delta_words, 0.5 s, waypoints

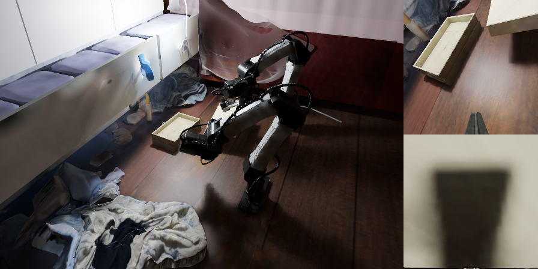R 194 754 1218, 3 100 1, 30 -2 95, 19. L -7 729 993, -16 48 86, 91 40 -6, 0. Camera 851, 0 56 83, 100 0 0

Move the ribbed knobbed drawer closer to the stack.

R left 18 down 53 near 27 tipnear 2 cw 6 tipleft 4 close 19 L right 0 tipaway 0
